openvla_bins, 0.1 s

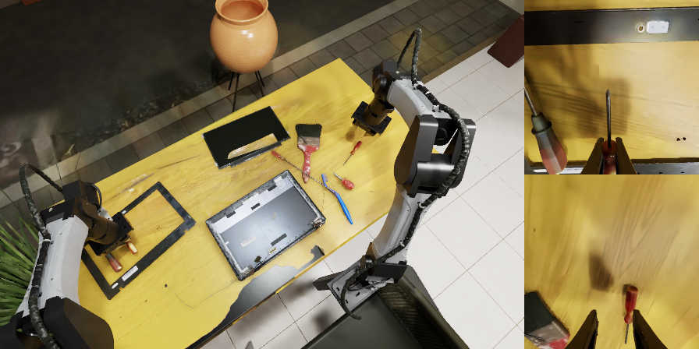R 321 -143 864, -1 29 96, 81 57 -16, 34. L -385 184 751, 2 41 91, 72 -63 27, 12. Camera 792, 0 -41 -91

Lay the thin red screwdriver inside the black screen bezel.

128 128 128 128 128 129 94 128 128 128 128 128 128 0
